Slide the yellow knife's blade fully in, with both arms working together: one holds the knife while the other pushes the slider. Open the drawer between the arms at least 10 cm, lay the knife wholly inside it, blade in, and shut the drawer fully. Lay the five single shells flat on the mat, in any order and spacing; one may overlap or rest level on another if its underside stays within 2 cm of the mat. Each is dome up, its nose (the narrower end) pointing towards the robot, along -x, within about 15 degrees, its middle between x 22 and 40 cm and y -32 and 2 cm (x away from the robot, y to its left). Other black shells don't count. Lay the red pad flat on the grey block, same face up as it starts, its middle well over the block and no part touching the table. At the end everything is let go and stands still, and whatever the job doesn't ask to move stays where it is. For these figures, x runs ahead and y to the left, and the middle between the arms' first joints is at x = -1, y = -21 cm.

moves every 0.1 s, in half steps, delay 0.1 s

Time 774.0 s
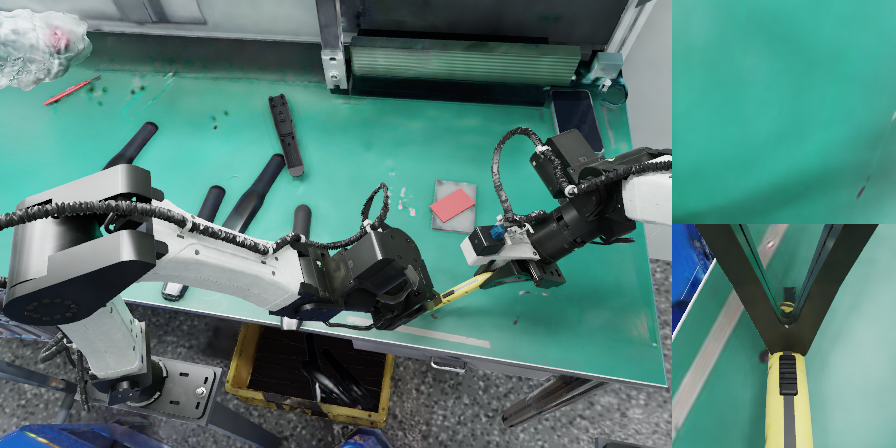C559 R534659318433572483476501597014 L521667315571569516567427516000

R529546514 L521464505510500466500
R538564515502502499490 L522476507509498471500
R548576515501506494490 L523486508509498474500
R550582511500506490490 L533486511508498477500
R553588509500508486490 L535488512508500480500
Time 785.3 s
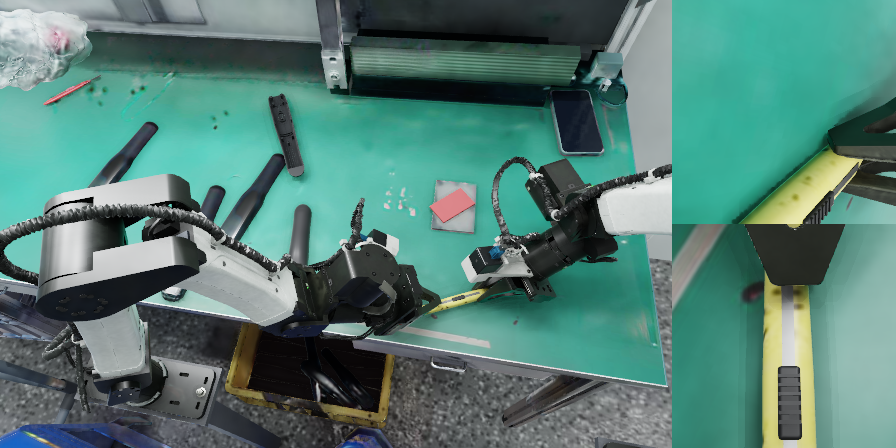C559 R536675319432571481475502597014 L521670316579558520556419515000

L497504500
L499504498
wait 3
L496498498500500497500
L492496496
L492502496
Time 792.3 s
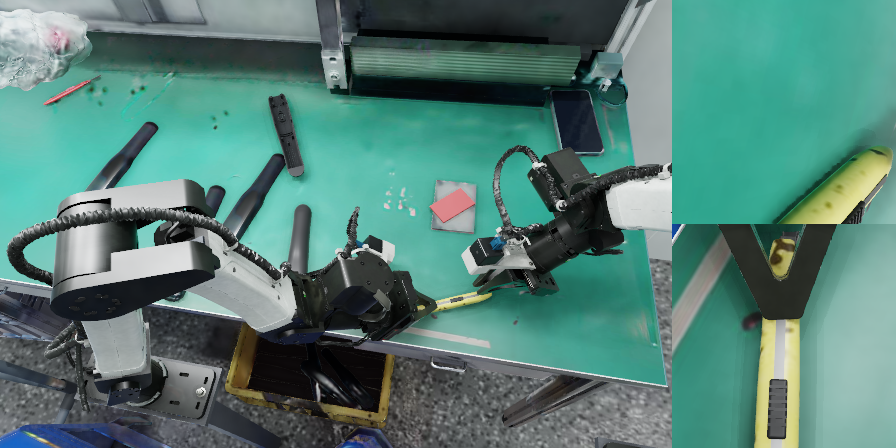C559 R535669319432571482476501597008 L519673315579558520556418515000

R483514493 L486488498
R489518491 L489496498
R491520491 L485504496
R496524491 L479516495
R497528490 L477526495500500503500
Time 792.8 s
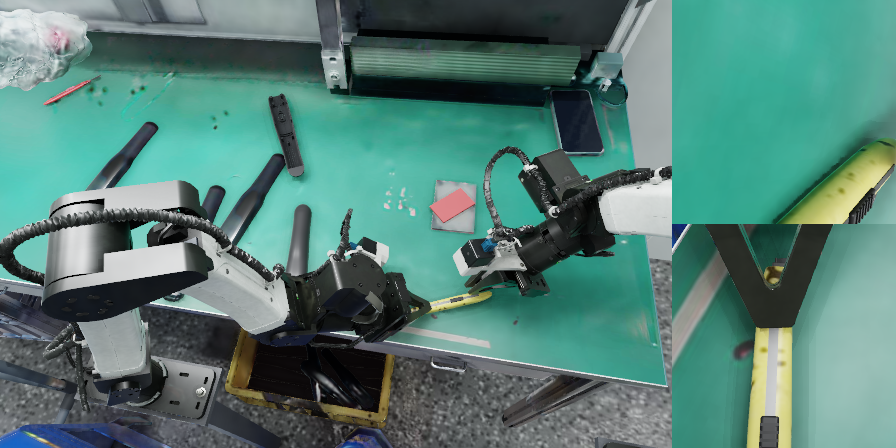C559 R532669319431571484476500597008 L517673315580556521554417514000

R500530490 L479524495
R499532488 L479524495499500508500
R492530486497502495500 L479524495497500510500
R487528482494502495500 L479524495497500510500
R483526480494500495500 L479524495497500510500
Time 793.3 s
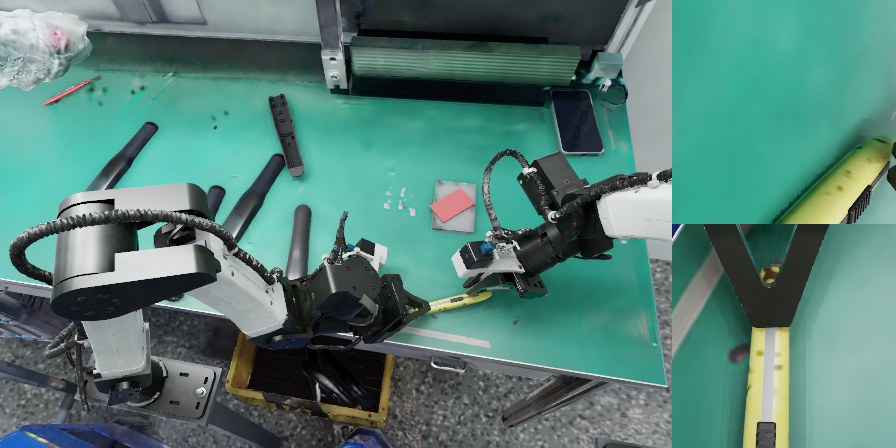C559 R531670319431571484476499597008 L517673315582554521552416514000

R484526482495500493500 L479524495497500510500
R490526485497500495492 L479524495497500510500
R496526488497502495492 L479524495497500510500
R500526493498504494500 L479524495497500510500
R501528494499502496500 L479524495498500511500
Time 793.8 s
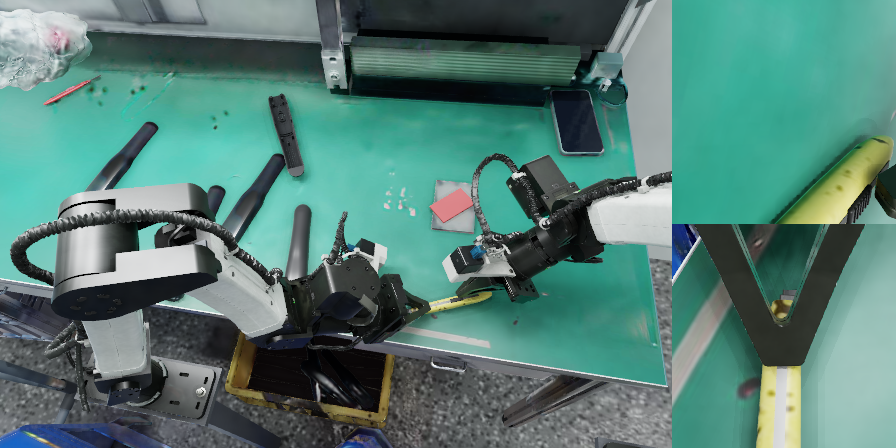C559 R529670318431570483476499597000 L517673315582554521552416514000

R499532491498502494500 L479524495498500511500
R500536486498502494500 L479524495498500511500
R495540479495504493500 L479524495498500511500
R491544474495502493500 L479524495498500511500
R489544474496502491500 L479524495498500511500
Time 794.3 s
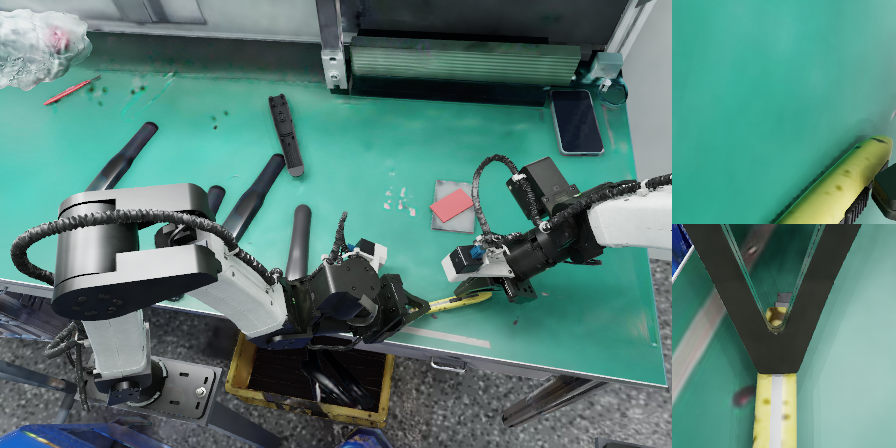C559 R527670318429569485477498597000 L517673315582554521552416514000

R489544471495500489500 L479524495497500510500
R491544470494500487500 L479524495497500510500
R495544469492500486500 L479522495497500510500
R501544470492502486500 L482522496497500510500
R508546473492502486500 L482522496497500510500
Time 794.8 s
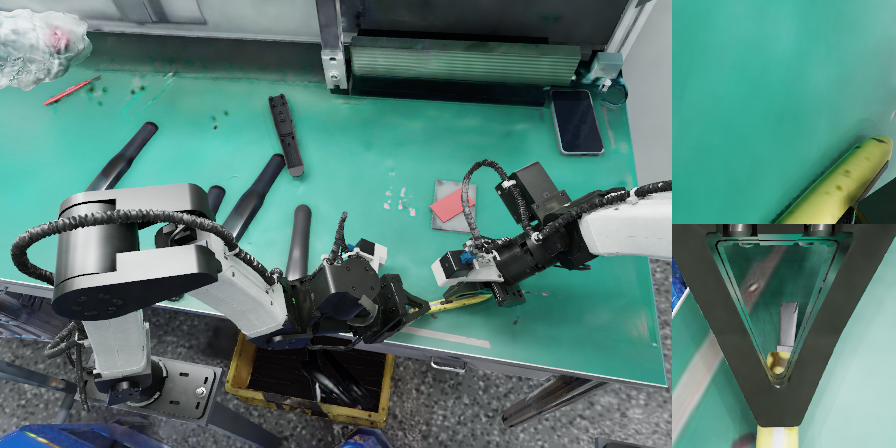C559 R524670317428568484476496597000 L517673315582554521552416514000

R513546476492502486500 L482522496497500510500
R513546476491502484500 L482522496497500510500
R513544476491502484500 L481522494497500510500
R513544476491502484500 L479522495497500510500
R515544477491502484500 L479522495497500510500
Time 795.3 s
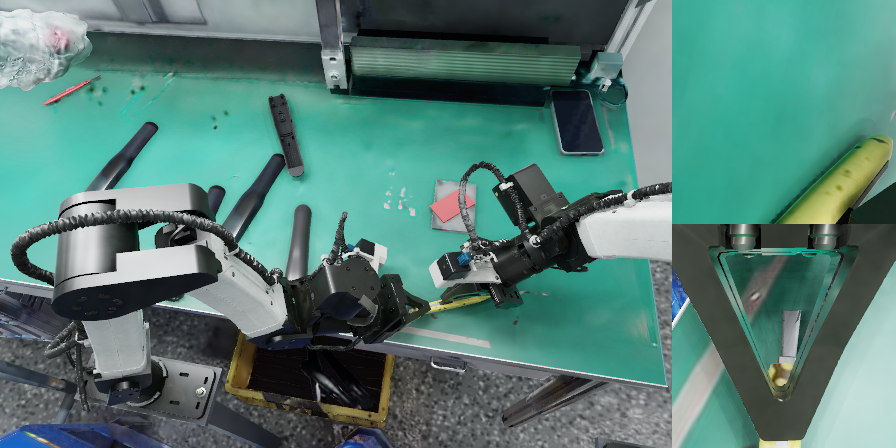C559 R522670316428567485476496597000 L517673315582554521552416514000

R517542478491502484500 L482520496497500510500
R518542477491502484500 L482520496497500510500
R518542477491502484500 L482522496497500510500
R518542477491502484500 L480522497497500510500
R518542477491502484500 L480522497497500510500
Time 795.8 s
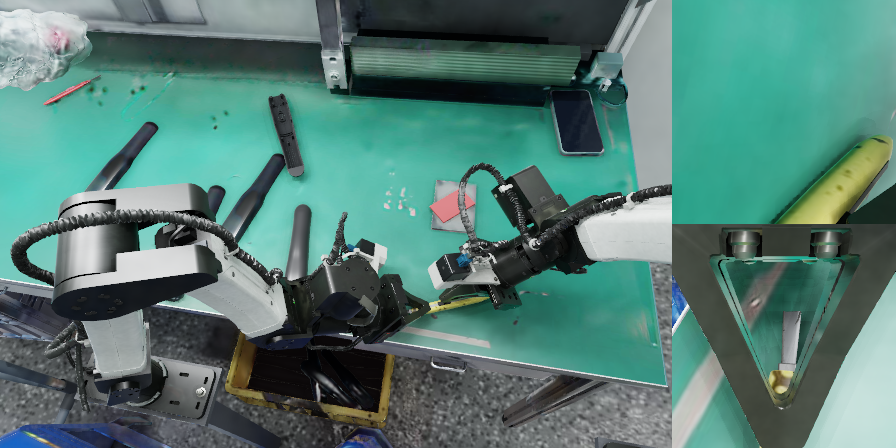C559 R522670316427567485476496597000 L517673315582554521552416514000

R518542477491502484500 L480522497497500510500
R518542477491500484500 L482522496497500510500
R519542479490500483500 L482522496497500510500
R518542480490500483500 L482522496497500510500
R518542480490500483500 L480524497497500510500
R500500500500500500500 L500500500500500500500
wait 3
R514502495497500492500
R525500490492500486500
R540496494491502484530
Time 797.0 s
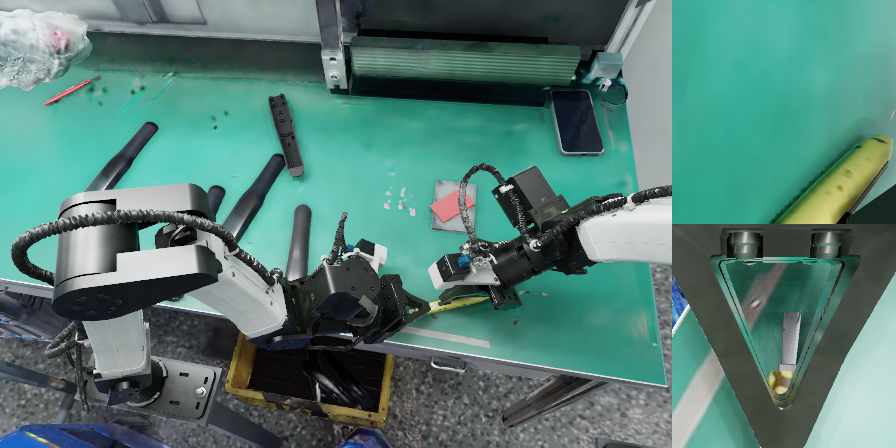C559 R522670316427567485476496597000 L517673314582554521552416514000

R553492502493502483530
R559494514498504487522
R558486533504504495500
R543490536508504501500
R529496534511502505500
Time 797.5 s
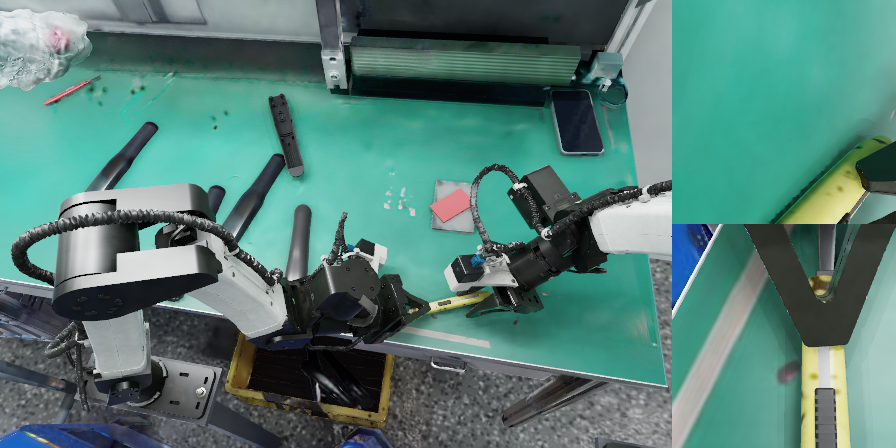C559 R532672315434573483479504598032 L517673315582553521552416514000

R515506524508498504500
R510514517505498504500
R506520513
R508524511501500504500
R506518513
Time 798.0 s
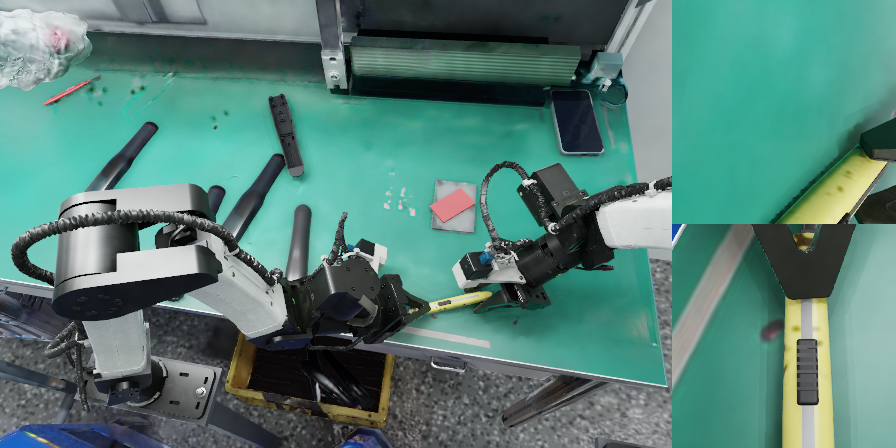C559 R534674316434573483479503598032 L517673315582553521552416514000

R506512513
R504506512503500505500
R504506512
R504506512
R505506511
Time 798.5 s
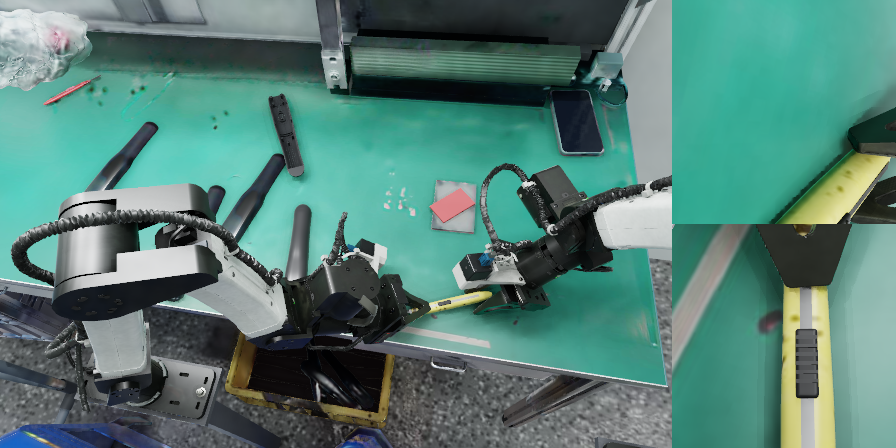C559 R534675316434573483479503598032 L517673315582553521552416514000

R504504509
R503504508
R502504506
R501504504
R501504504
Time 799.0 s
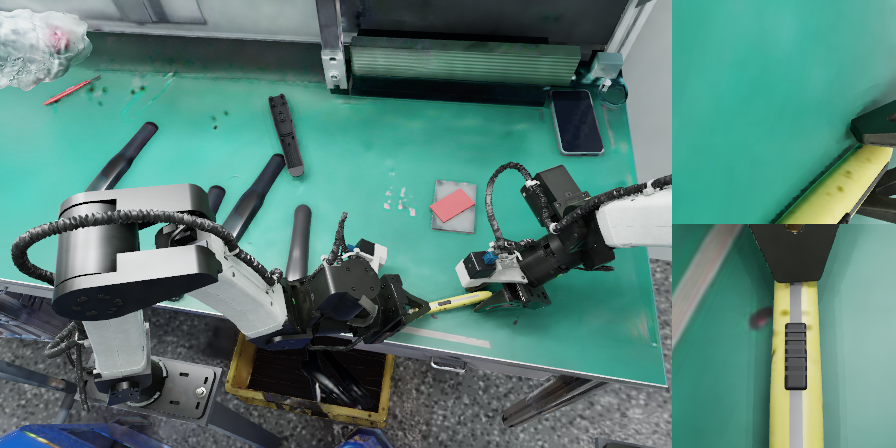C559 R534675317432571484479502598032 L517673315582553521552416514000

R502504503
R502504503
R502504503
R502504503
R501504502
R502504503
R501504502
R501504502
R501504502500500497468 L495502496497504507500
R501504502500500497468 L491504494496508512500
R503504500500500497487 L499498496496508512500
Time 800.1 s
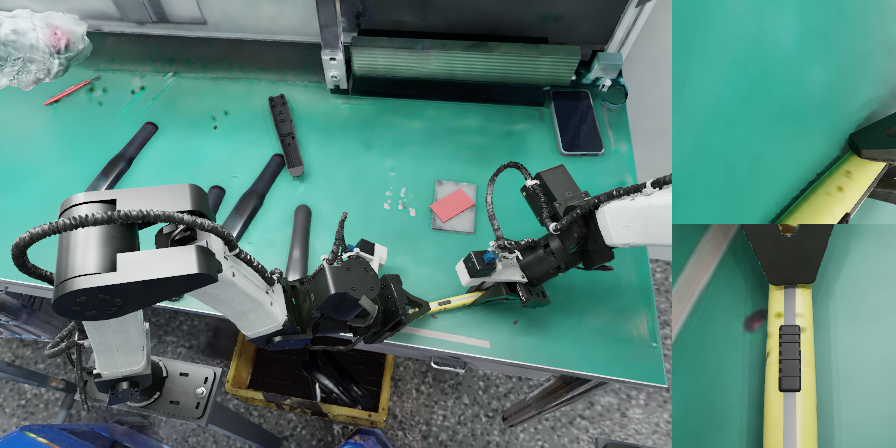C559 R534675318431571484479501598014 L517673315582554521552416514000

R502504499500500497487 L509492496498510511500
R502502499500500497487 L513492498499510508500
L519492499498510504500
L512502499498510504500
L506510498498508504500
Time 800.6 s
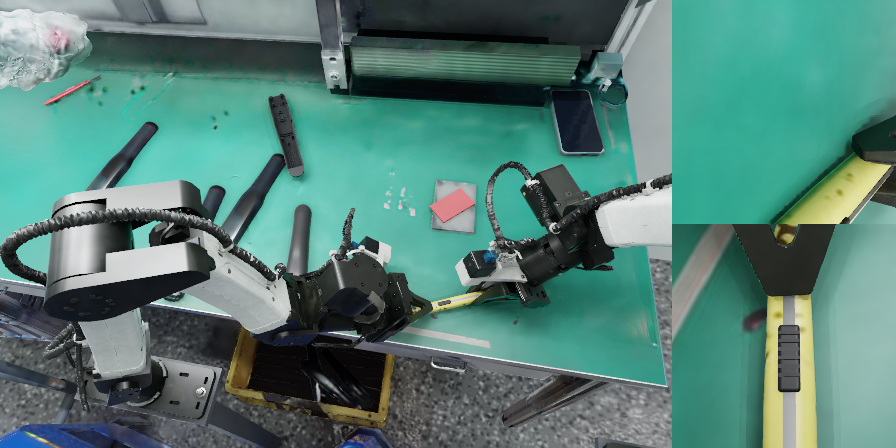C559 R534675318431571484479501598014 L518673315580557519556418513000

L506510498498508504500
L506508498498508504500
L503508498498506504500
L503508498498506504500
L503508498498506504500
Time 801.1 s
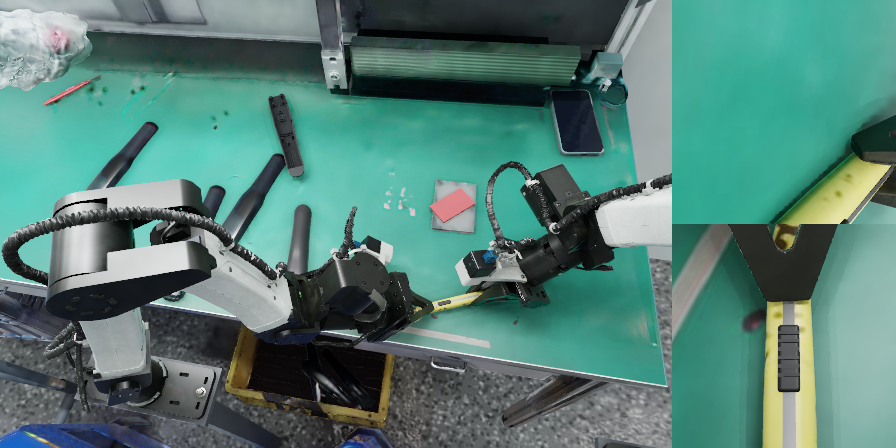C559 R534675318431571484479502598014 L518673315580557519556418513000

L503508498498506504500
L503508498498506504500
L503508498498506504500
L503508498498506504500
L503508498498506504500
L503508498498506504500
L503508498498506504500
L503508498498506504500
L513510501498506504500
L524514503497506507500
L533514506497506507500
L535514507497506507500
L537514508497506507500
L539514509497506507500
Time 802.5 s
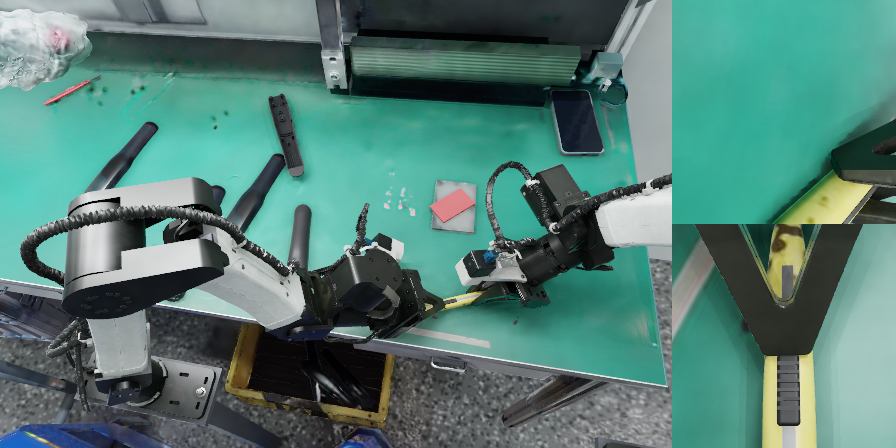C559 R534675318431571484479502598014 L524673316580557518555418512000

L539512509497504507500
L537512511498504504500
L526512509
L519512506
L516510506
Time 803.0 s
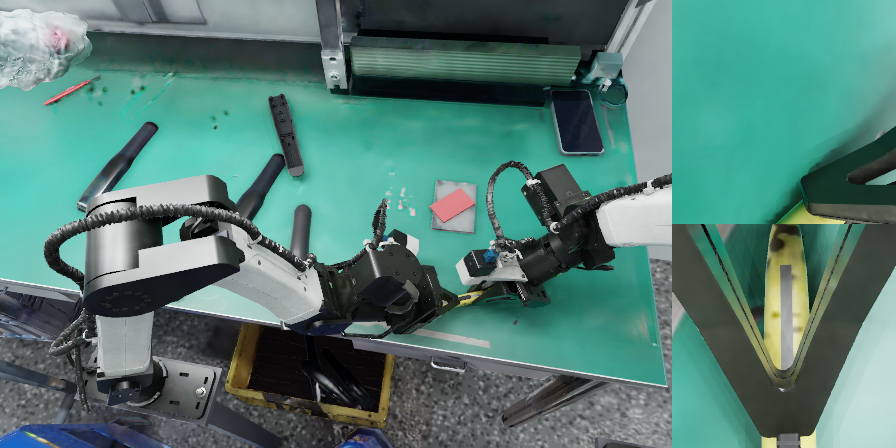C559 R534675318431571484480502598014 L529673317580557518556418512000

L516510506
L516510506
L516510506
L516510506
L515510504
L515510504
L515512504
L515510504
L515510504
L515510504
L482504503506506513500
L448498500512508521500
L416472496533518533538
L388448491552524542538
R504502492496500498490 L389418493572530542525
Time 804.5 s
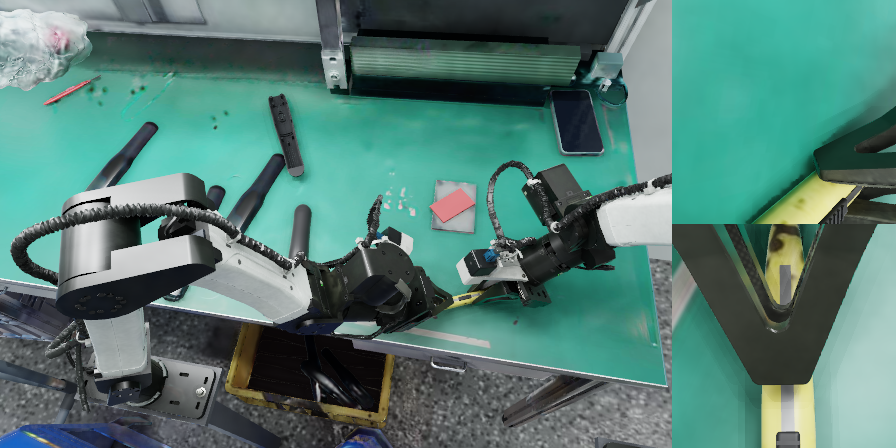C559 R534675318431571484480502598014 L520669316575563519564423500037

R507504483492500496490 L399398496587534539500
R507480483489500495490 L435368487593538524500
R507458483489500495490 L472338488599540505500
R506430484492500496490 L492362471599540501500
R502406486 L494394457596536503500
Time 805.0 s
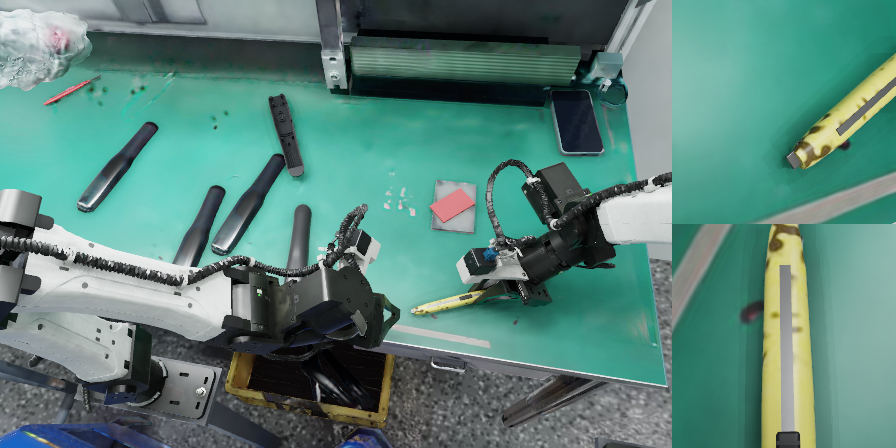C559 R536674318434573483480504598014 L499660308560572534577460450038

R497392495501498504490 L507432434592538506500
R483384504506498515490 L519448420590540502500
R482404498503498518490 L536468420587540502500
R482426488500498517490 L544486424584538501500
R482442486498496518490 L562496439579538498500
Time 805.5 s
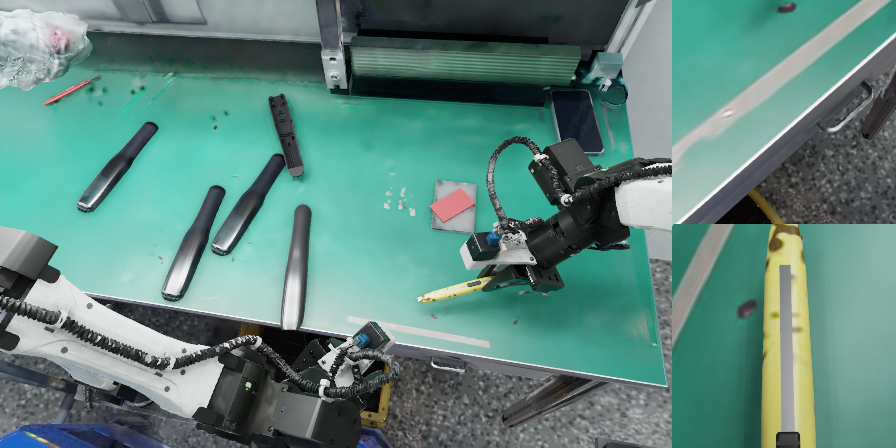C559 R537665319438577485481503598014 L493669290556565551552520417038

R480444489499498520490 L580496440575538491500
R480442492501498519490 L592508454573536492500
R480442492501498519490 L602516457570536492500
R478446493501498519490 L608524462569534493500
R479458495498498518490 L609530464570532495500
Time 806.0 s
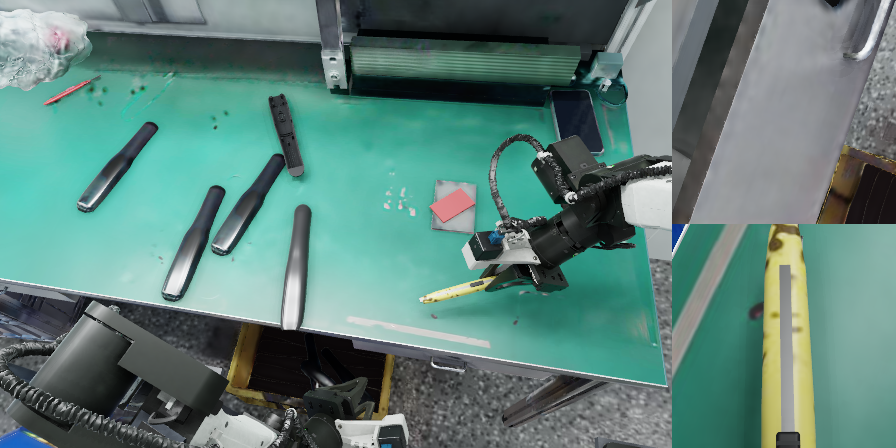C559 R537663319438577486481502598014 L493688287556553564514570430038

R481474494496498515490 L605540465565528495500
R487488492495498511490 L599546464558524496500
R491492494496498508490 L589530466542518487500
R493496497 L582512467528512480500
L576474466510506469500
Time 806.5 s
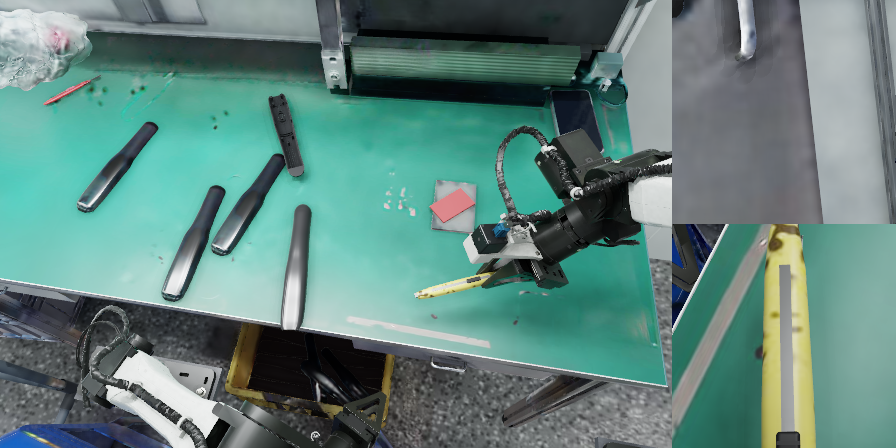C559 R535658318433572484480502598014 L498713288559537572476593472038

L573452465497502461500
R501504502 L569438466489500456500
R501504502 L564442466486498456500
R501504502 L560444467485498459500
R501504502 L558446468484496460500
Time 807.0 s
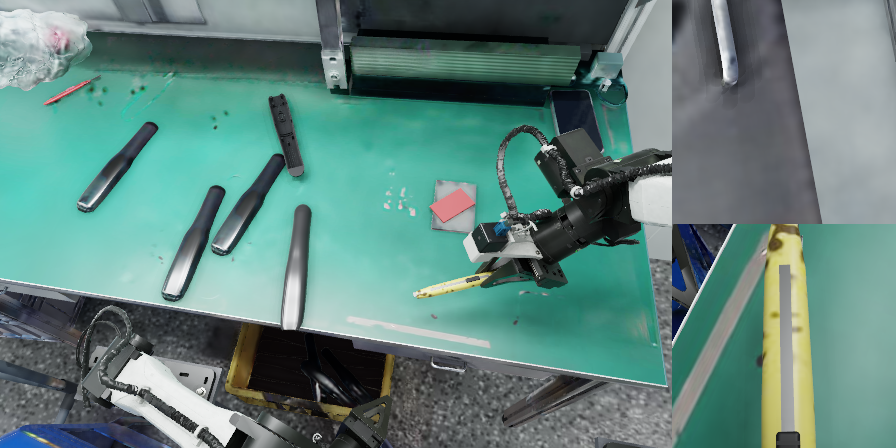C559 R535658318432572484480502598014 L500713287560533572476594477038

R501506502 L555452471483498463500
R502506499 L546456475484498467500
R502506499 L537462479485498472500
R502506499 L530466484488500476500
R502506499 L524474485489500481500
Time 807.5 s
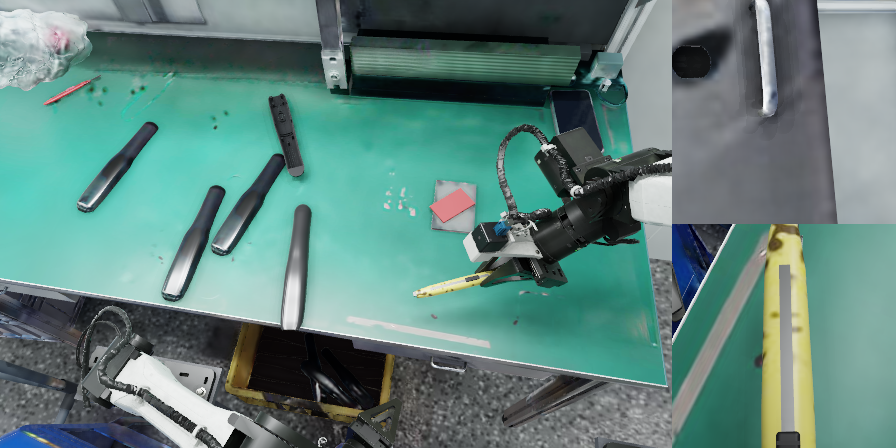C559 R535658318432572485479502598014 L505709284563528572487596474038

R502506499 L514486492492500489500
R502506499 L507496495
R502506499
R502506499
R502506499
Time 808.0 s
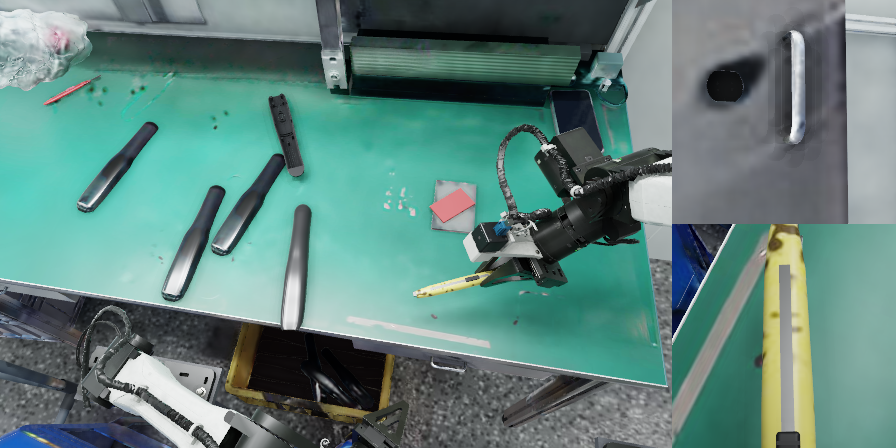C559 R535658318432572484479502598014 L507707283565527571492595471038

R502504499
hold
hold
hold
L531510512501508504500
L563520524502514506500
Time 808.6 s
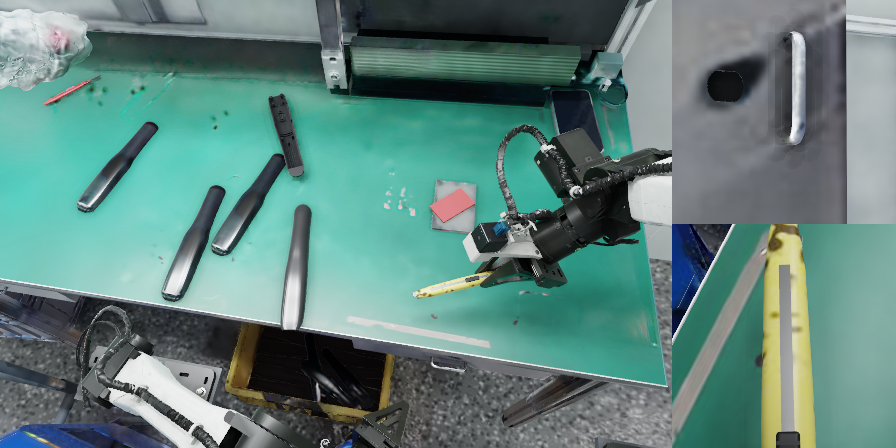C559 R535658318432572484479502598014 L508707283565527571493595471038

L591536556501510504500
L595560592503504508500
L573570600506502513500
L554566587506504513500
L537554559505508511500
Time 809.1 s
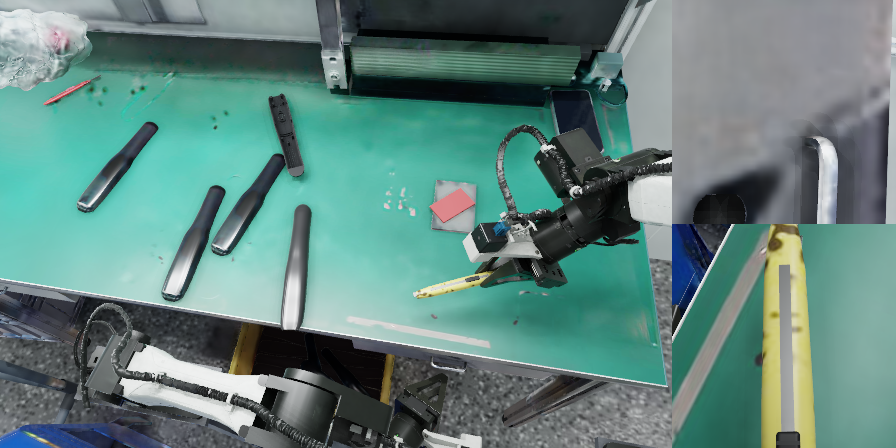C559 R535658318432572484479502598014 L527710298563526573497595469038

L526548543503508508500
L507542527501508509500
L494540516501506509500
L487536516501504509500
L486536515501504509500
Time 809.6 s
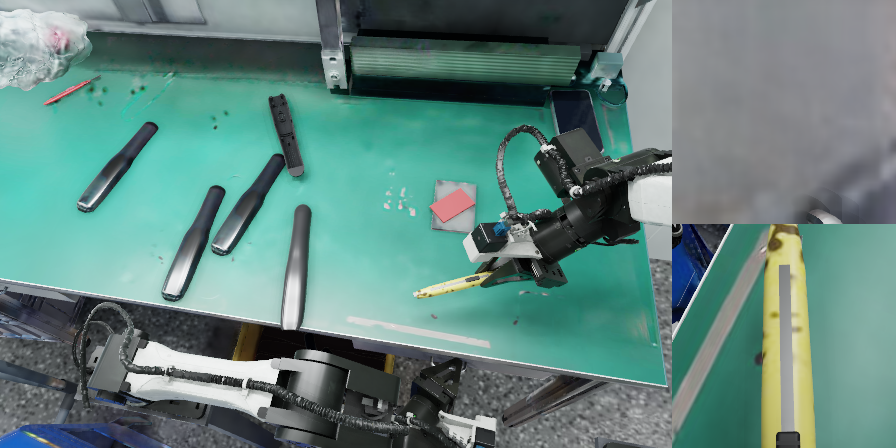C559 R535658318432572484480502598014 L532712301565526572496595470038

L486536515501504509500
L485536513501504509500
L486532512502504506500
L490520510
L496508508
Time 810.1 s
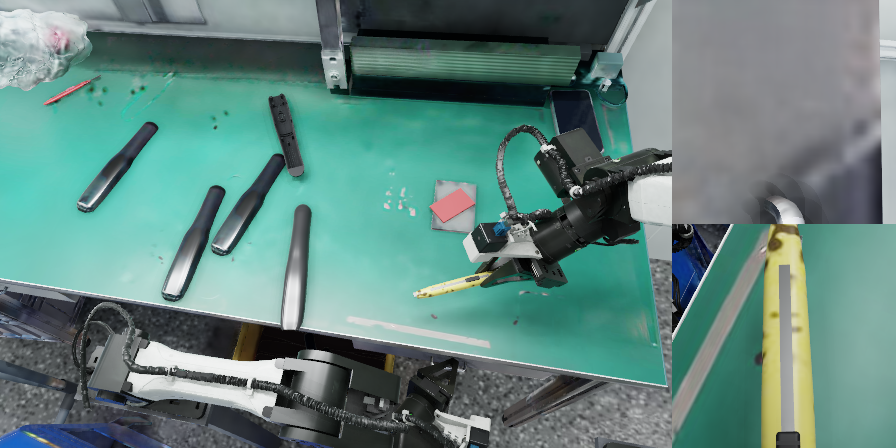C559 R535658318432572484480502598014 L530717302566528570491595470038

L499498506
L501496504
L499496506
L499498506
L499498506
L499498506
L499498506
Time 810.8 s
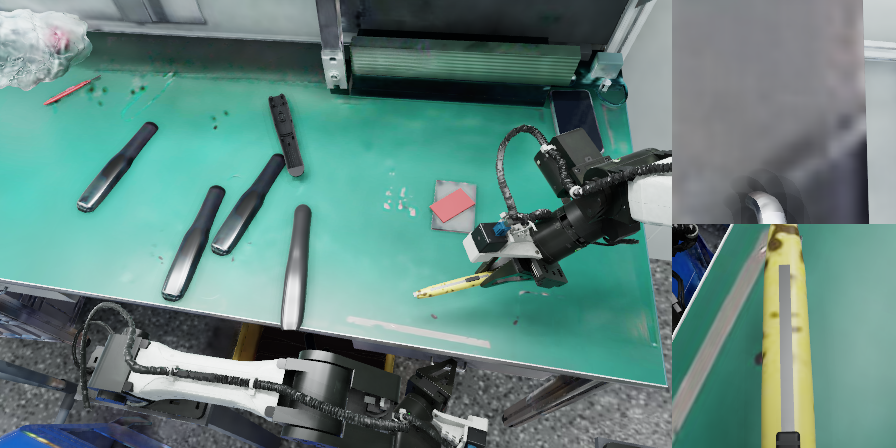C559 R535658318432572484480502598014 L530717302566528570491595471038

L499498506
L499498506
L501498504
L501498504500496500463
L501498504500496500462
L499500498501498502484
L497500495501500502494
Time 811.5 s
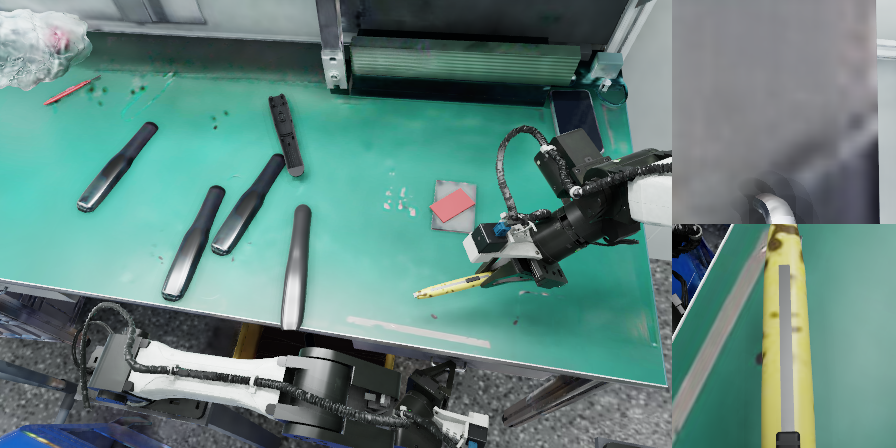C559 R535658318432572484480502598014 L530717303566527570492595470008

L497500495501500502494
L497500495501500502494
L480506472501494504494
L465512451502488506494
R496500518503508500490 L455514419503488508494
R493500535504518499490 L446516386503492510494
R480502517505534497490 L440516371504496512494
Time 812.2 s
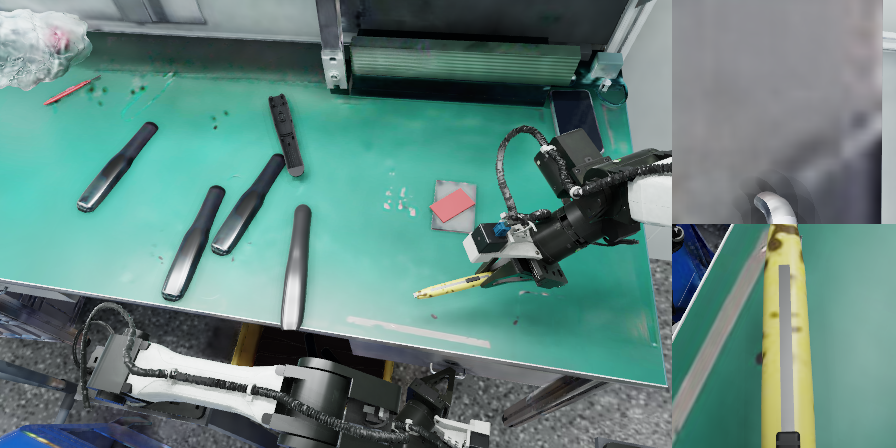C559 R535658319432572485480502598014 L529717298563527573494595470008

R468502493504548495490 L436518371505496514494
R451496444507560495490 L434516380506496515494
R432472425514568500490 L432514387509498516494
R405452418523564515490 L439508384506500513494
R383438421529560531490 L447504381505502511494
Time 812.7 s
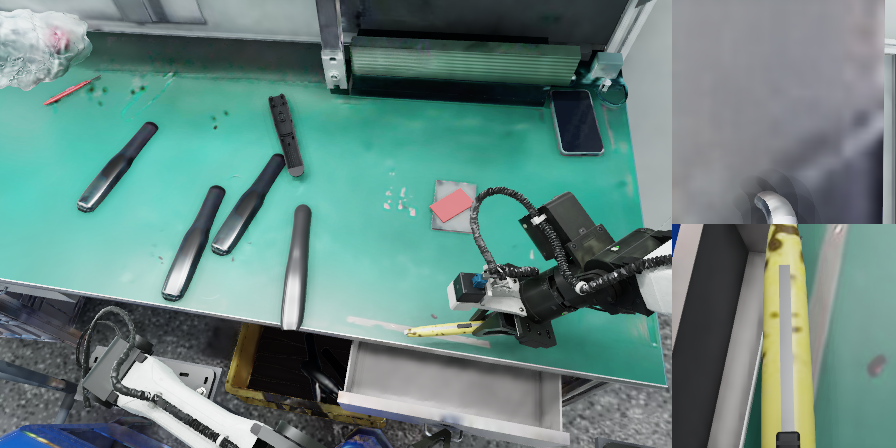C559 R528665296439579497504506600014 L524716271562526574494596472008

R390482428522546531490 L459502384502506506494
R403526432513534525490 L475500388498508501494
R439552472506530515490 L480500421498508501494
R461558501504528509490 L486500446497506500494
R461514528507524517490 L490500465496506501494
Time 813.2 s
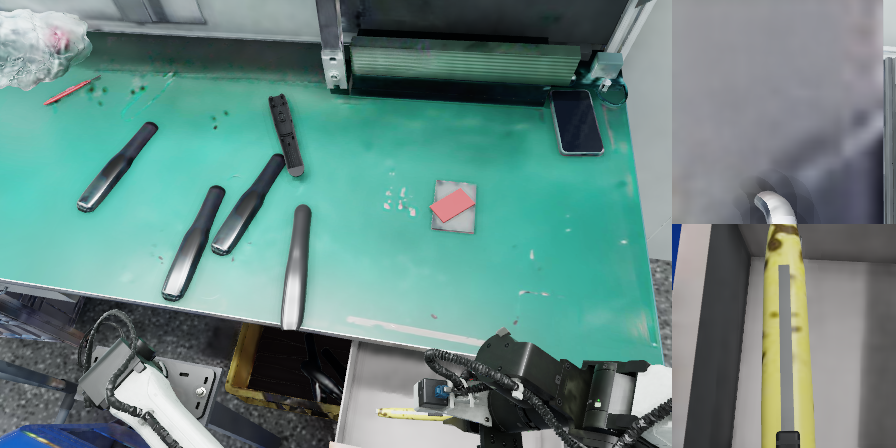C559 R520680274444583503511504599014 L521716256563525573493596473008

R454478535512518524490 L490500473497504502494
R450456533514512527490 L490500473497506502494
R456456528513510525490 L492500471496506501494
R461462525511508522490 L491500474496506501494
R465464523509508520490 L493500476496504501494
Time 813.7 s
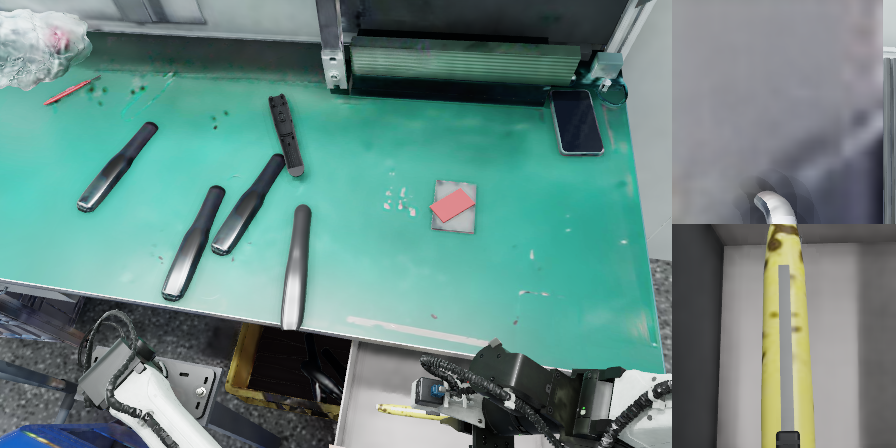C559 R519681277442581508517503598014 L521716255563526573493596472008

R469468519510506517490 L494500477
R476472515508504514490 L496500483
R481478511505502511490 L497500495
R487482506503502508490 L498500504
R491488504 L499500508
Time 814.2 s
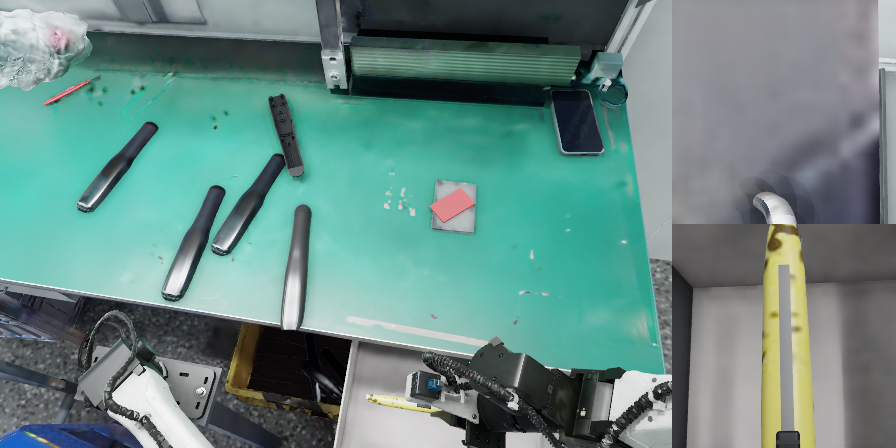C559 R515678279437577512520501598014 L520716251565527571493595470008

R494492502 L500500507
R497496500 L499500508
L500500507
L500500507
L500500507
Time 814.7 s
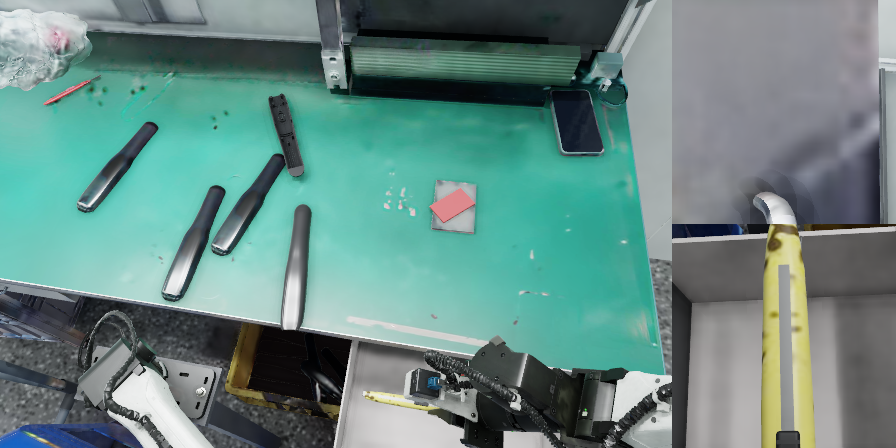C559 R515677279436576512520501598014 L520716251565527571493595470008

L500500507
L500500507
R472502512507500517490 L500500507
R444504525515500536490 L500500507
R458578517511500522490 L500500507
R491646501502500503490 L499500506
R511656495499500496490 L499500506
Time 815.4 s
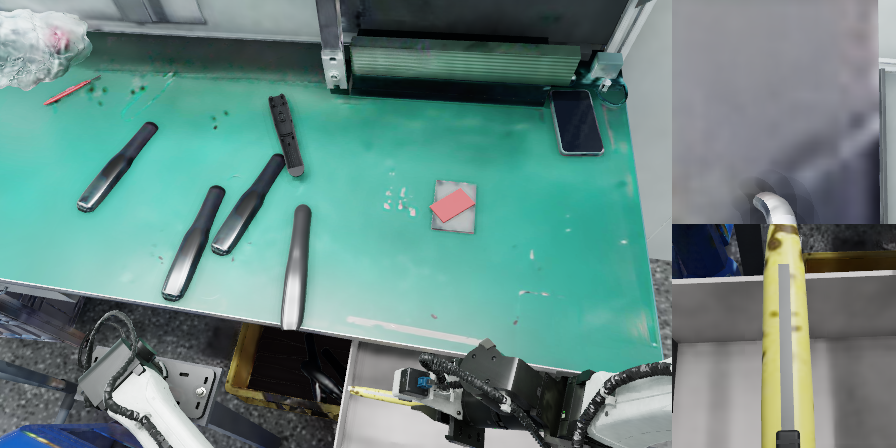C559 R510690281433573514520500598014 L520716251565527571493595470008

R508628497501500502490 L499500506
R487586506505500511490 L499500506
R480574509505500511490
R493564505503500508490
R506558498500500500490
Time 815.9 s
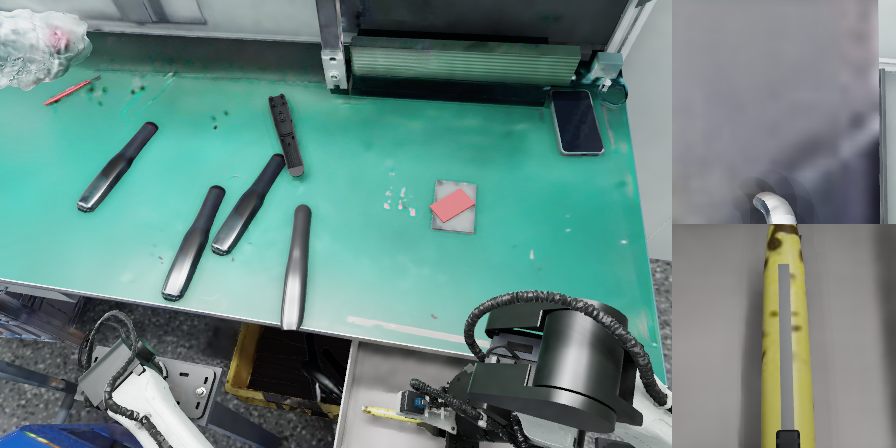C559 R512714280436576512520501598014 L520716251565527571493595470008

R512538496
R512522496
R514514495
R519518492
R521520492
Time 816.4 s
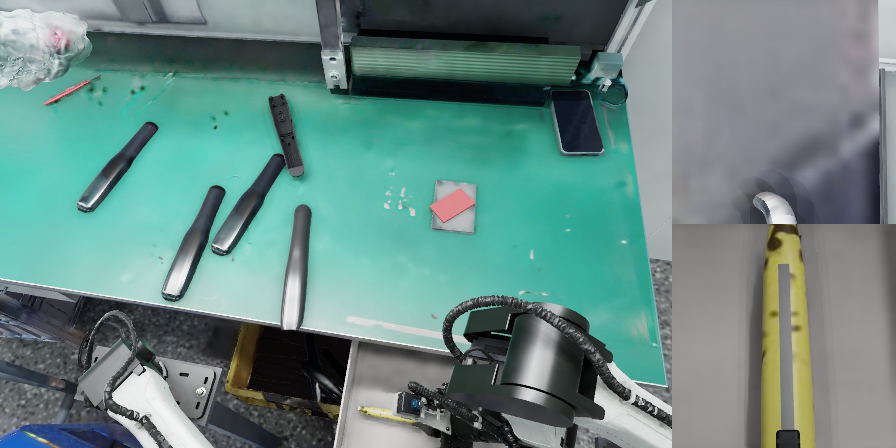C559 R511716280434574513520500598014 L520716251565527571493595470008

R521520492
R520518493
R514510495
R508504497
R506502498
